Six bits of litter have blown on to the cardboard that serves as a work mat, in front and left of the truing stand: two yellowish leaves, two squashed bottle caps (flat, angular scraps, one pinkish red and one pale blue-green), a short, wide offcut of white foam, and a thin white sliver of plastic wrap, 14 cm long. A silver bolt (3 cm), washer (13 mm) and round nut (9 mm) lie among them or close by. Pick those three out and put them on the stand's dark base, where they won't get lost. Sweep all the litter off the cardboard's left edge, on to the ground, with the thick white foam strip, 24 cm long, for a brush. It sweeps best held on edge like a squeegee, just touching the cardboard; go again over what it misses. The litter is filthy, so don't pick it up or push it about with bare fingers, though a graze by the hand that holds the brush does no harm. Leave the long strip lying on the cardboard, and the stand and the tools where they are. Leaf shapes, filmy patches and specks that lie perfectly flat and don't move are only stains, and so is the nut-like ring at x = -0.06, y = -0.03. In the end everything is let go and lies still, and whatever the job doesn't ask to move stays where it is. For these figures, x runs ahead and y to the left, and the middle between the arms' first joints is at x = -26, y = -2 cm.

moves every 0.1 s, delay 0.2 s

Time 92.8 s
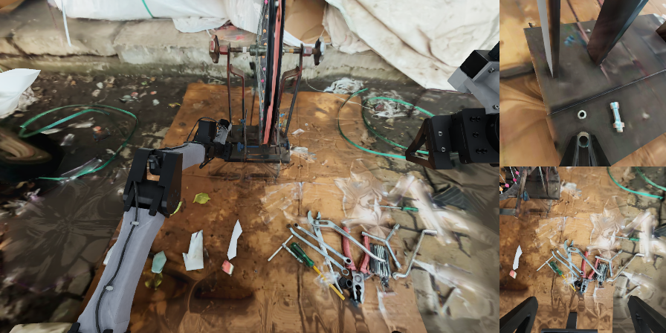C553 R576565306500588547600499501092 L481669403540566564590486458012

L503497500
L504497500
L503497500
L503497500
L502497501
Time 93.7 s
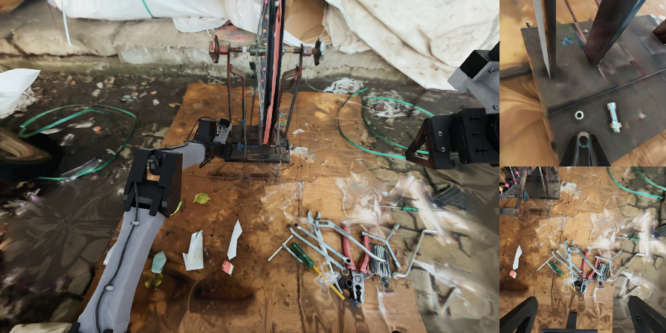C553 R576565306500588547600499501092 L481668403541566563589485458012

R500500500500500500478 L501499501501500500527
R500500500500500500478 L500499501501500500527
R500500500500500500489 L500499501501500500516
hold
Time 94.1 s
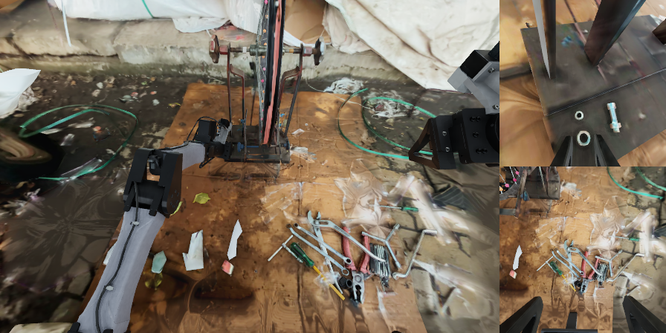C553 R576565306500588547600499501077 L481668403542566563589484457030

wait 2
R492507502502496498500 L493490492498499502500
R484513505505491495500 L487480483496498503500
R470524509510484490500 L471467464492496506500
R463527514516478486500 L457454453489494508500
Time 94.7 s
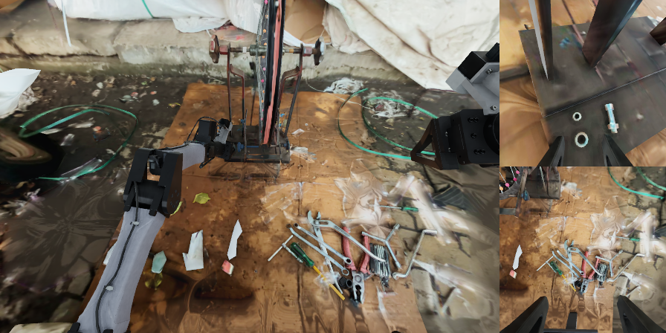C553 R575567306499588547600499503071 L481668402542566562589484457038

R460527520521476484500 L442450451489493510500
R461525527524475483500 L429449457492492511500
R461523531525476483500 L422463455492492512500
R460522532526475483500 L420480448490493513500
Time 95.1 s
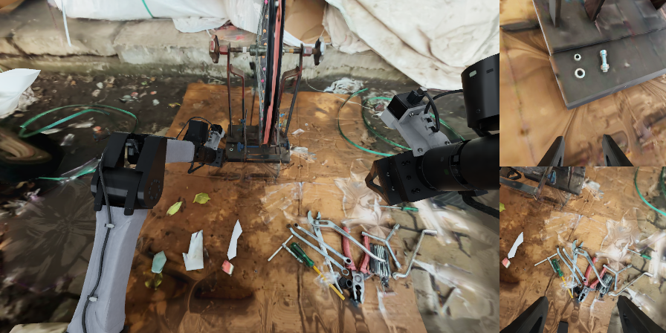C553 R560581305495585552595489528071 L472662385536577553591482463038

R459519531528475483500 L423491442487495513500
R459517529529475484500 L425492440487496513500
R457514525529475485500 L426488441487497513500
R456512523529475486500 L426485441488497513500
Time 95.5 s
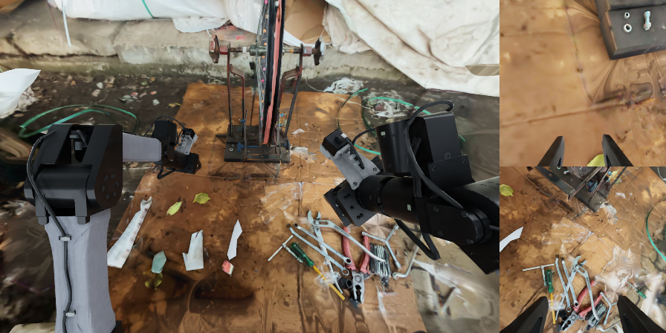C553 R546595309489578562580470552071 L448658369525585546595486473038

R454510520529475486500 L427485440487497512500
R452511517529475486500 L427488436486497512500
R451514513527474486500 L428490434485498512500
R451515510527474487500 L429491431484498512500
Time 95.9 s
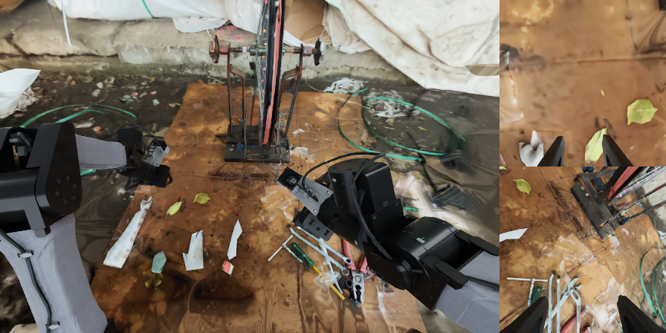C553 R531607310479567571555448565071 L425657353514592537598492481038

R450513506527474488500 L441497435484499512500
R448511503528474489500 L452502438484499511500
R447509498528474489500 L470511446487501508500
R447507496528474490500 L482516453491503506500
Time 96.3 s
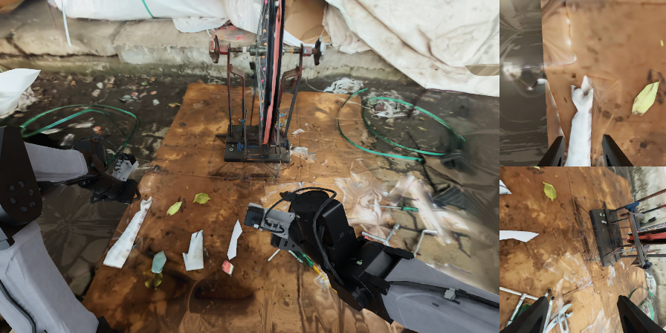C553 R516619308466560572524431568071 L403658336504596526599499489038

R447506492527474491500 L491517463494503504500
R448506489527474492500 L493515474497503504500
R454503488525476493500 L494511485500502504500
R459501489522479495500 L496512488500502504500
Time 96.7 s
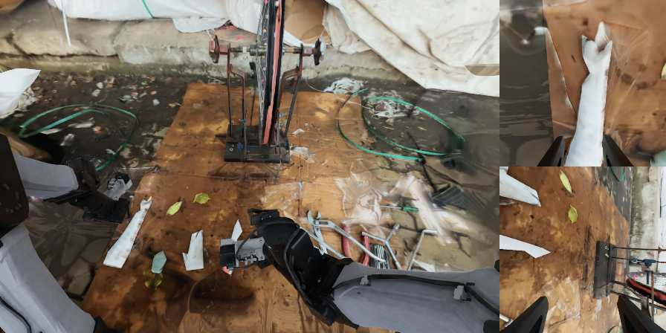C553 R499630303452554569492419558071 L399665323502599517599500489038

R467495492519484497500 L497511487498502503500
R471493494516486499500 L497511487497501503500
R476490498513490501500 L498509487496501502500
R480489501510493502500 L498507486496501502500
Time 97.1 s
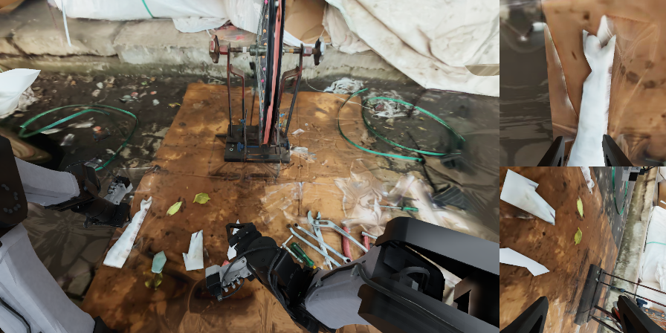C553 R489636297442550565472413541071 L398667322500598520599502488038

R483488502508495503500 L498505486496501501500
R486488502506497504500 L499505485496501501500
R489490502505498504500 L499505485495501501500
R491491502504498504500 L499505485495500501500
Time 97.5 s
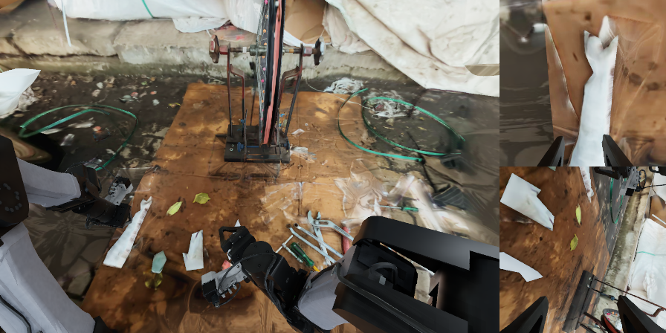C553 R486637297440547565467412533071 L398668323499598521599503487038

R491491503503499504500 L498503488496500501500
R492492503503499504500 L499502490497500500500
R493493502502499503500 L500501493
R495495501502499502500 L501500496
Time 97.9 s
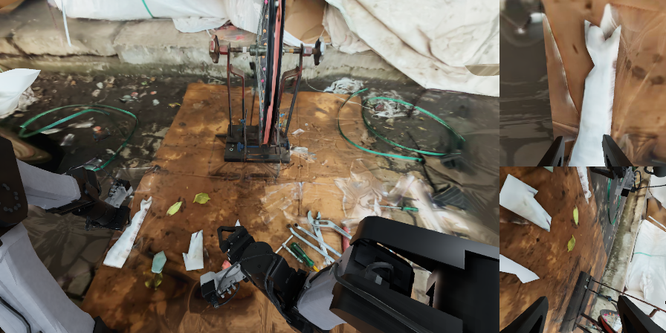C553 R485636297438545565468411531071 L398669320498598519599504487038

R497497500 L502500498
R498499500 L502500499
L502500499
hold
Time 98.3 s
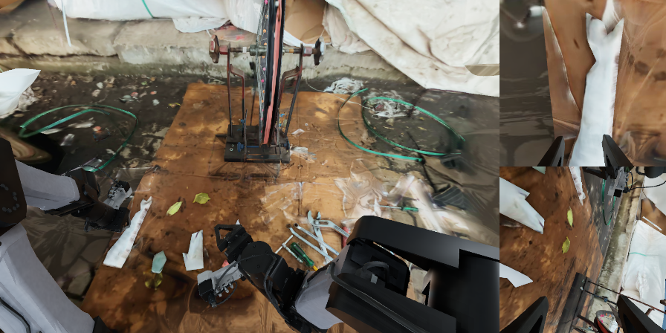C553 R484634297437542565470409529071 L397669319498598518599504487038

hold
hold
hold
hold
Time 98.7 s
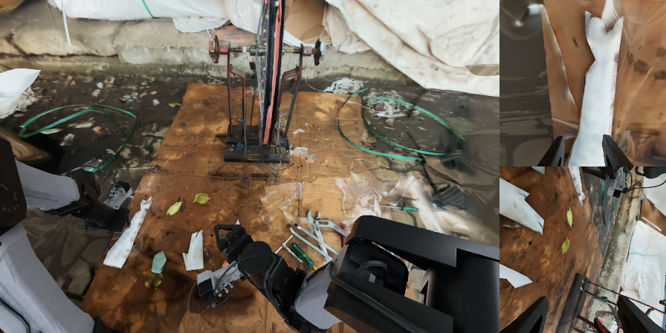C553 R483634297437542565470409529071 L398669319498598517599504487038

hold
hold
L502505495498500500532
L504511490496500499532
L504511490496500499516
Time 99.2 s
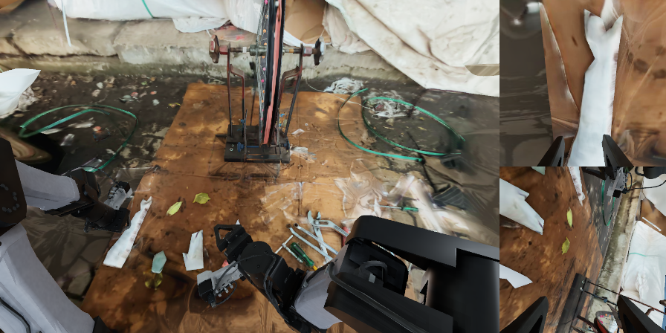C553 R483634297437542565470409529071 L398669319499599517599504487046

L504514487496499498500
L504515487496499498500
L504515488496500498500
L503514491496500499500
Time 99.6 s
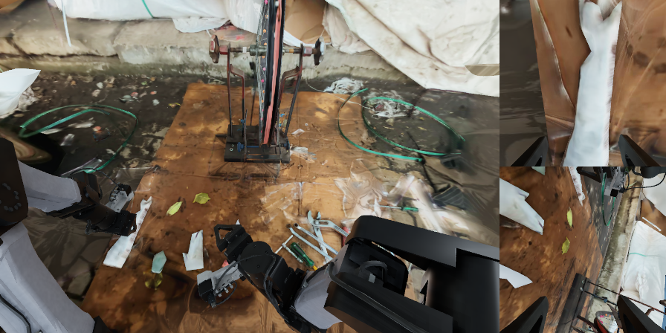C553 R483634297437542565470409529071 L399671317500599514599502487070

L502512493497500499500
L501512494497500499500
L501510495
L500510497
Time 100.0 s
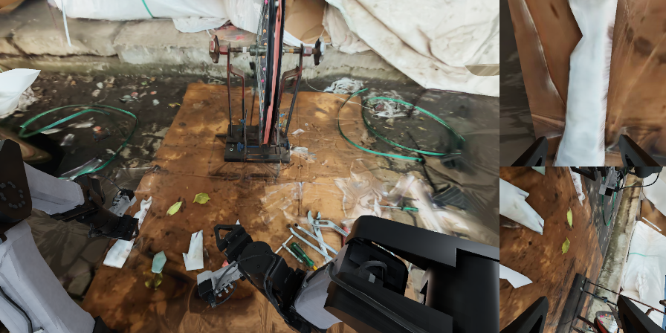C553 R483634297437542565470409529071 L400674314502599511599500487070

L499510499498500500500
L498509500
L497508501498499500500
L496504504
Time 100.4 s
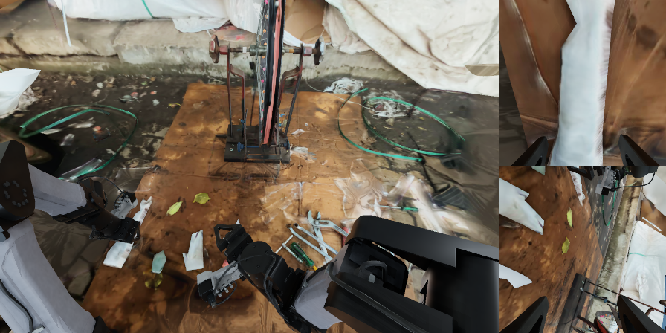C553 R483634297437542565470409529071 L401677312503600508599498487070

L495502506
L496501505
L497501504
L497501503
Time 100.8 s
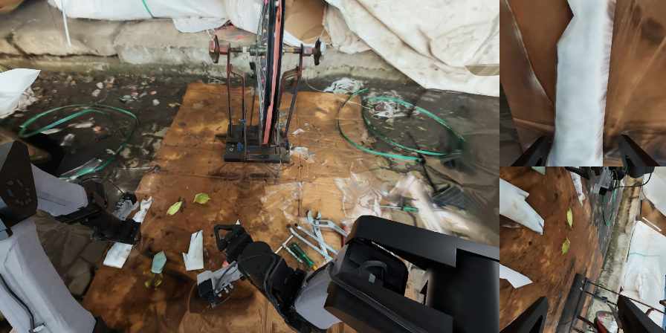C553 R483634297437542565470409529071 L401678312503600507599498487070

L497501503
L497501503
L498501502
hold
hold
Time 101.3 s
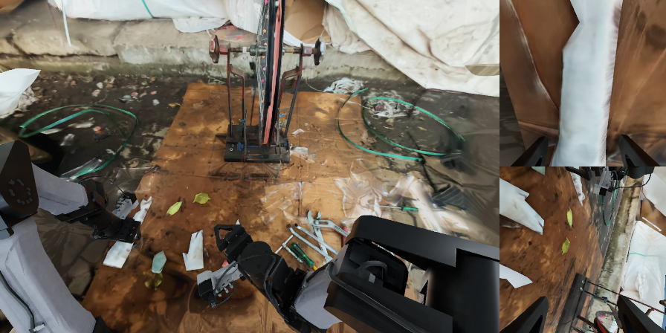C553 R483634297437542565470409529071 L400678313503600507599498487070

hold
L500502500
L500503500
L500504500
L500504500
L500504500
L500504500
L500504500
L500503500
L500503500
L500503500
L500500500
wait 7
L500500500500500500494
L500500500500500500494
L500500500500500500488
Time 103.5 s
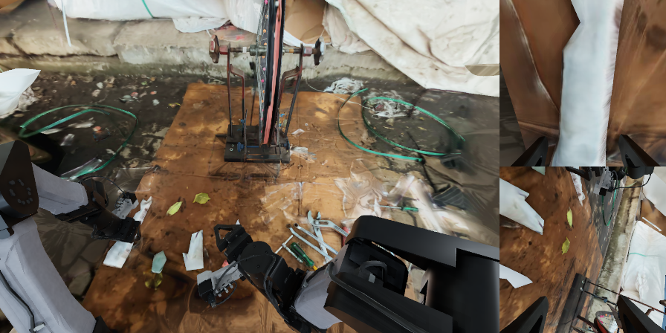C553 R483634297437542565470409529071 L400678313503600507599498487069

L500500500500500500488
L500500500500500500488
L500500500500500500488
L500500500500500500488
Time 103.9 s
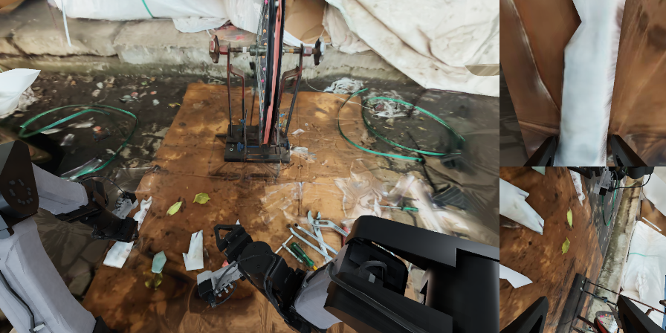C553 R483634297437542565470409529071 L400678313503600507599498488053

L500500500500500500488
L500500500500500500488
L500500500500500500488
L500500500500500500494
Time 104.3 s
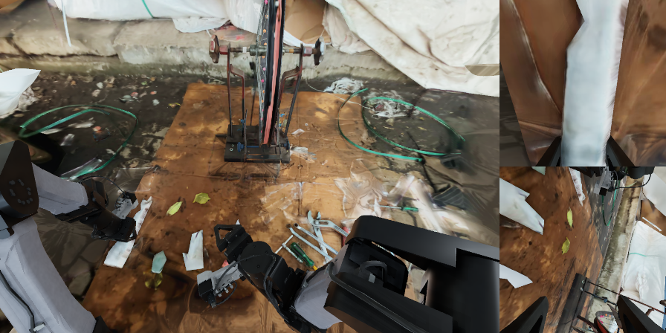C553 R483634297437542565470409529071 L400678313503600507599498488040

L500500500500500500494
L500500500500500500494
L500501500500500500504
L500503500
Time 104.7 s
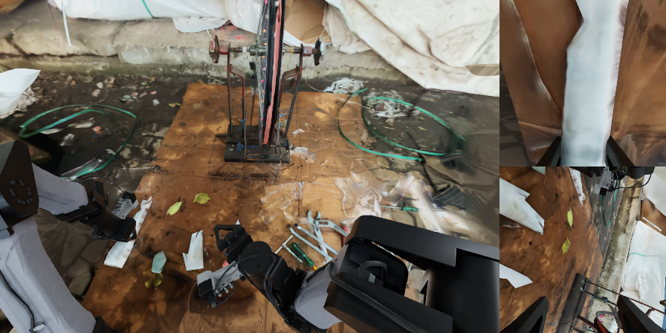C553 R483634297437542565470409529071 L400678313503600507599498488040

L500505500
L500500500
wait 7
L499487503500499500500
L498474506500497500500
L501448512500494500500
L503423519501492501500
L517417522499485500500
L534426519495481499500
L557452504488475495500
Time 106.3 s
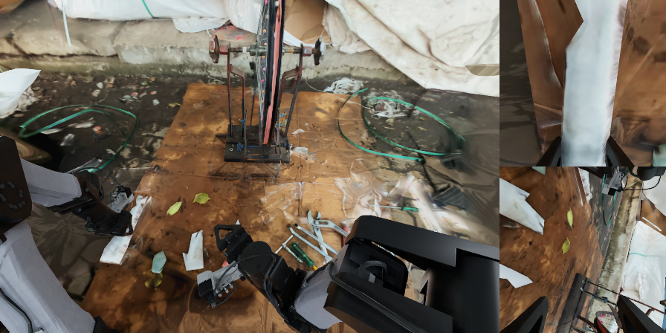C553 R483634297437542565470409529071 L400667316503600506600498494040

L569470491483470493500
L576479487481466493500
L578481490483464494500
L579484493483463494500
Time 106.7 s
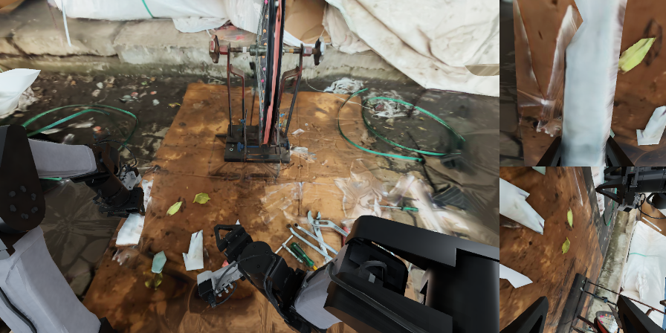C553 R483634297437542565470409529071 L417655321505600498599495514040

L583488491482462493500
L575491490483464492500
L567493489483467492500
L552493489485473493500
